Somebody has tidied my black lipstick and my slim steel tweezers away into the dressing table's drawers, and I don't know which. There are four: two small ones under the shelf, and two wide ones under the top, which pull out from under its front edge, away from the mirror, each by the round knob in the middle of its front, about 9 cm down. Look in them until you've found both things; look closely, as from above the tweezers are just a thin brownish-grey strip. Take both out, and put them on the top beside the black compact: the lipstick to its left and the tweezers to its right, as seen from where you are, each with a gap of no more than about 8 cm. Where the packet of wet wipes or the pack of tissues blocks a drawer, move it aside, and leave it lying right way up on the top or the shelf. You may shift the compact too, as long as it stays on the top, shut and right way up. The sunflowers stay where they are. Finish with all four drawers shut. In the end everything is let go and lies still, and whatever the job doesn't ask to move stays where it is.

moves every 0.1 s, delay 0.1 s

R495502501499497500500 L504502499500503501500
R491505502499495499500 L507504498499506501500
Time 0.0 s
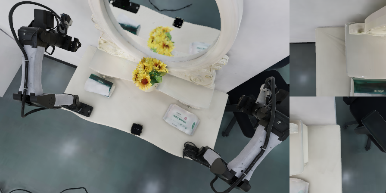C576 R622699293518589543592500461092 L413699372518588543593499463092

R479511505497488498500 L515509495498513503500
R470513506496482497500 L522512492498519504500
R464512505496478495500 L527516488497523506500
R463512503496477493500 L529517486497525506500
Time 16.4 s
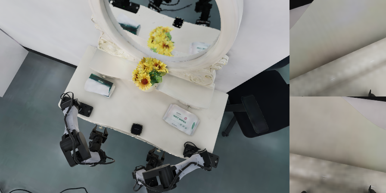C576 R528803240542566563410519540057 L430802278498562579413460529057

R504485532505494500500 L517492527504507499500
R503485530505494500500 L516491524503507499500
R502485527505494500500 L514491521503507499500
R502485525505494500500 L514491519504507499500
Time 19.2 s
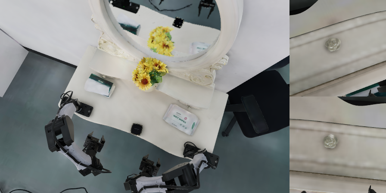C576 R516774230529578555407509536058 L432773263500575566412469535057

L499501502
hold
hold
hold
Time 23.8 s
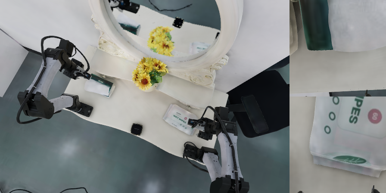C576 R580756269472596507534503594064 L408745349512599502454507411050

R505504500504507508500 L498506501497501499500
R504504500503507507500 L500505501497501499500
R503504500503507506500 L500504501497501499500
R502504500502506506500 L500504500497501499500
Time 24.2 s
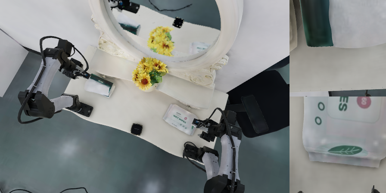C576 R583757268469594513542502591064 L408746349512599502454507411050

R502503500502506505500 L500504500497501499500
R503503501503506505500 L500503501
R501503501502504504500 L500502500
R499502501501502504500
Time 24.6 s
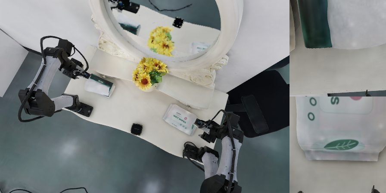C576 R585758268468593518549500587064 L408747349513599499454505412050

R498502502501501504500
R498502502500500504500
R497502501500500503500
R497501501500500503500
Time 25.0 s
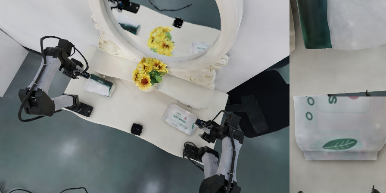C576 R585758268468593519550500587064 L408747349513599499453505412050

R498501501
hold
hold
hold
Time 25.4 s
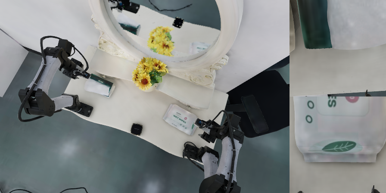C576 R584758268466592520550500587064 L408747349513599499453505412050

hold
hold
R500506500 L500507500499499499505
R500512500 L500514499499499499505
R499520499499499500500 L501527496497499498500
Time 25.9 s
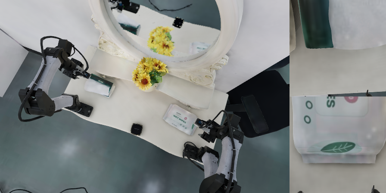C576 R584759269466592520550499587064 L408748349513599500454506411053

R499525499 L501535493496498497500
R498521498 L501531492495498497500
R497517498 L501531492496499497500
R497515499 L502533495497499497500
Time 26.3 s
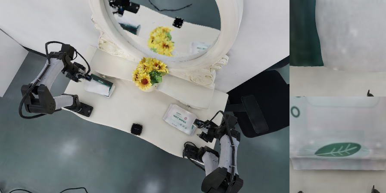C576 R584768269466592519550501587064 L408760348516599498457505410054

R491510503499499500500 L503529494497500498500
R484505504 L504521493497500499500
R476502510499499501500 L511510493
R469500513498500501500 L518504491
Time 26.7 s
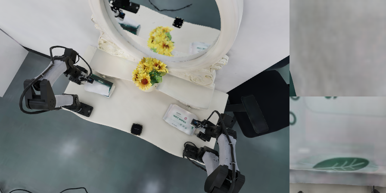C576 R581770270465592519546499589064 L408768347517598496457504410054

R463500514497500501500 L527501487499499498500
R462501514496502501500 L532498486500496497500
R471501511495504500500 L528497488501495497500
R472501513495505500500 L531497486500494497500
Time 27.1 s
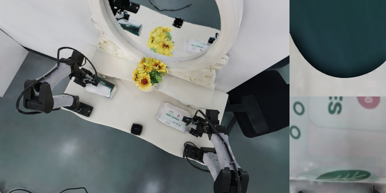C576 R568770277463591519539497592064 L417769343518598495454504411054

R470500515496504499500 L536498484500494497500
R471500514496503499500 L534498484499493497500
R471500514496503499500 L534498483498491497500
R468500516497503498500 L536498483498491498500
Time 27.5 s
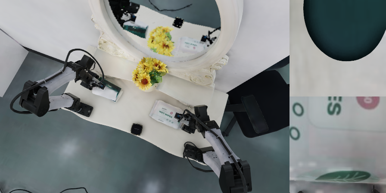C576 R559770281462591518538498592064 L427769339520598496454506411054

R470500515497502498500 L533497484499492498500
R470501515497502498500 L533498484498491499500
R469502515497502498500 L536499485498491500500
R470501514498501499500 L533498488498492501500
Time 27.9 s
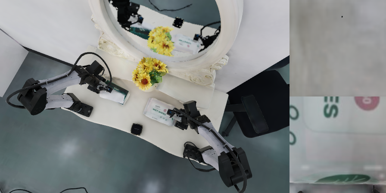C576 R548771286463592515536500593064 L439770332521598495456505410054

R476501512 L537495491499492500500
R480501510498501498500 L543492492501492498500
R484501509 L538491495502493498500
R490498505501504499500 L530491497502493498500
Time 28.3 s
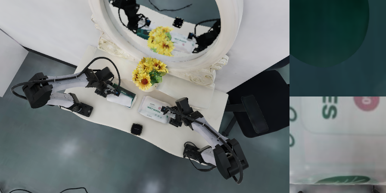C576 R542771289463592514536501593064 L448771327520598493458502409054

R496495501502507500500 L525491499502493498500
R502490499505513501500 L518488503504491496500
R508486496507519501500 L511485506506489494500
R511482497508523501490 L504480509509484491500
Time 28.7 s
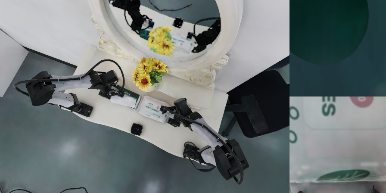C576 R541769288462591519544499590064 L453770325521598495464503407054

R512480501510526502490 L498478509511480488500
R514482503510528502494 L491482509512477489500
R516485504510530502500 L488485510511475490500
R517486506510530502500 L487487511512474490500
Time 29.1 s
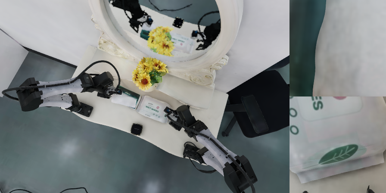C576 R544764287464587534560494580054 L452765327532594508480515403054

R518487507510531502500 L488488513512473489500
R519488508510531502500 L489490514512473489500
R520488509511531503500 L489491516512472489500
R521489510511532503500 L488492517512471489500
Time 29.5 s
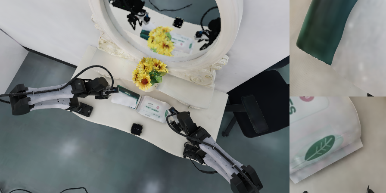C576 R548762287473582550581491558054 L448762328539588528507527404054

R521489510512532503500 L488492518513471488500
R521490510512532503500 L488492518513470487500
R522490511513532503500 L488492519514470487500
R523489511513532504500 L488491520514470486500
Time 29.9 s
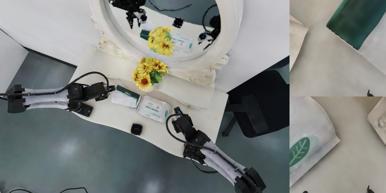C576 R552761288486577562593489535054 L445762331539580546532535412054

R524488511514533504500 L487490520514470485500
R523488510514532504500 L487489520515469485500
R523488510514532504500 L488488520515469484500
R524489508514531503500 L488487520515470484500
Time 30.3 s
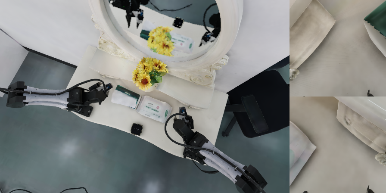C576 R557760290501571570599491508054 L442762334534570563556539427054

R522489507514529503500 L487487518515473484500
R519488507513525502500 L490486515513478485500
R516486507513523502500 L491486514513480486500
R514484507513521503500 L491486512513481487500
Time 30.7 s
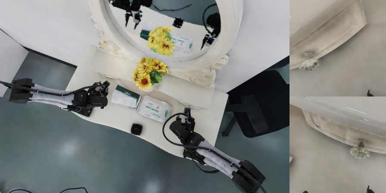C576 R562761290517567572598491485054 L439761337525560576574539445054

R511481508514519504500 L492486511512482488500
R507479510514517504500 L495485510511485488500
R504478510513515503500 L500482508510487487500
R500478510512511503500 L504482506509492489500
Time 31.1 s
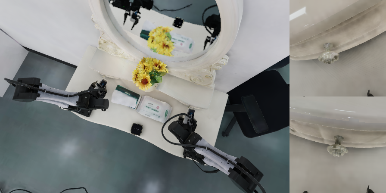C576 R566761289526565572596493471054 L435762339515555582581540458054

R498478510511507503500 L508482504508495489500
R497479510510504502500 L510482503507497491500
R496480510509503501500 L510483503506498493500
R496480509509503500500 L510484503505499494500
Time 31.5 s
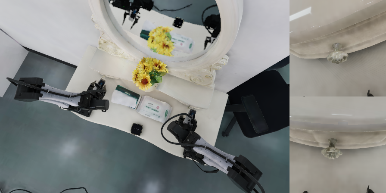C576 R567761289529563572594495466054 L434762340513552584585538463054

R496480509509503501500 L509484502505499494500
R498484508507503500500 L507487502505500496500
R500490505505502499500 L504491501503500497500
R500494502 L502495501
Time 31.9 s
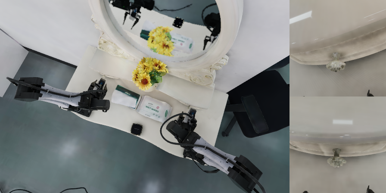C576 R566756292530559575593499464054 L436758340515548586587536465054

R500498501 L501497500
hold
hold
hold
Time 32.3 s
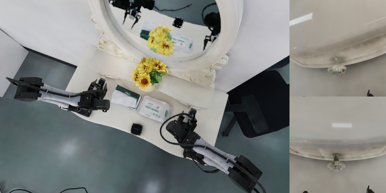C576 R566756292531557576593498463054 L437757340515547587587535465054

hold
R501504503 L501503504
R503507507 L502506509
R507513512 L500511516
R513521514496499497500 L493519522500501508500
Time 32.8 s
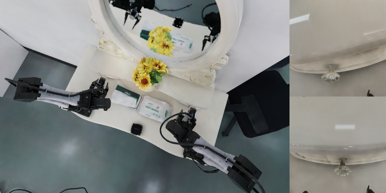C576 R564755295529555578593504462054 L440756342518546587590527467054

R516528509493497495500 L489524520500503513500
R515530504491496493500 L489525517499505515500
R512527501491495494500 L490525512498505516500
R511525499491496495500 L490523508497505515500
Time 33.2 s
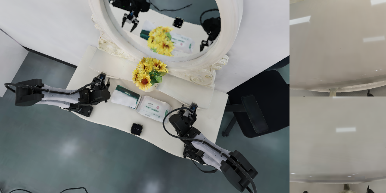C576 R567758302531554579592505461054 L441759350517543588591527469054

R509522496492496496500 L491520503497505513500
R507519493493496497500 L491517501497504510500
R506517492493497497461 L491516499497503508461
R507516491494498498461 L491515498497502506461
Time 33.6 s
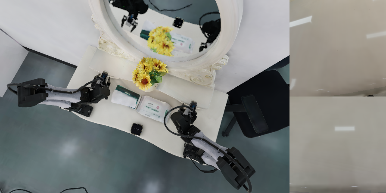C576 R569760303532554578592501462034 L441760352517545588589532467035

R504514492495498499481 L491514498497502506481
R498515493495496501492 L493515497496503505490
R498515493494496502492 L493515497496503505490
R499514493494496501492 L493515497496503505490
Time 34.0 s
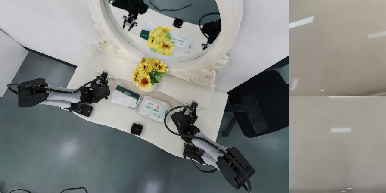C576 R570760303534553578592499461024 L440760352516544588589533468025

R499514493494496501490 L493515497496503505490
R499514493494496501490 L493515497496503505490
R498514493494496501490 L493515497496503505490
R498514493494496501490 L493515496496503505490
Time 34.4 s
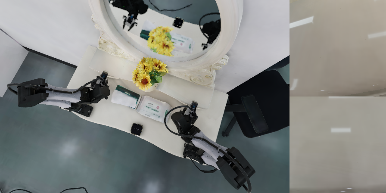C576 R570760303534553578592499461024 L440760352516544588589533468025

R497514489494496501490 L491515492496503505490
R495514484494496501490 L489515487495502505490
R492514473494497502490 L483515475492500506490
R487514463495497502490 L480514466488499507490
R484513457496498503490 L478514461485496507490
R485512457497499504490 L478514462484494504490
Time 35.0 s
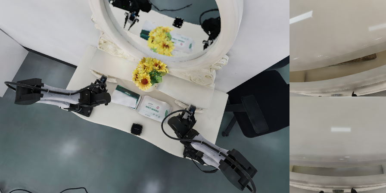C576 R566760295533554578593497463023 L437760342513552584584539462024

R489512465497500505490 L482514471486491499490
R492512471497502506490 L482515476488489497492
R493512474497503506490 L483515478488490498493
R494512476497503506490 L481516479488491500500
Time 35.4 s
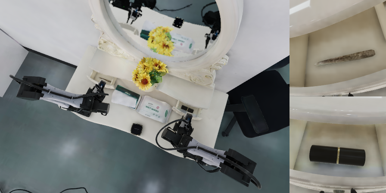C576 R563760286531553579594496466023 L434760335510557581584538463018

R496512479497503506490 L482517481488492501500
R498511484496503506490 L484517485489492502500
R498511485495504506490 L485517486490493503500
R498511485495504506490 L485517486491494504500
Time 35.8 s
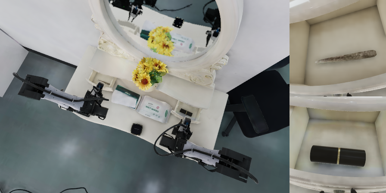C576 R561760281530552580594496467023 L432759331509559580587535465016

R498511485495504506490 L485517485491495504500
R499511487495504506490 L485517487490495504500
R500511489495504506490 L486517490490495504500
R500511489494503506490 L487517492490495504500
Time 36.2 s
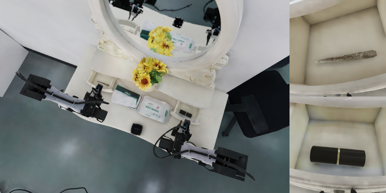C576 R560760280531551581594496466023 L432759329509559580587535465016

R501511491493503506531 L488517494490495505538
R501512492493503506532 L489517495490495505538
R502508495495502504519 L490513498493496505518
R504504498497501502500 L492509501496498504500
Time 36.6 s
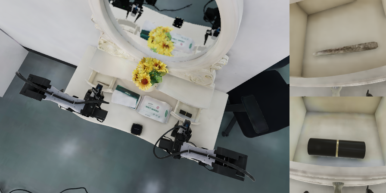C576 R560762279530556577594498465053 L431762328506564577587534465053

R504502499 L493508501497499504500
R505502499 L494507501498499503500
R506502499 L493506501498499503500
R506502499 L493506501498499503500
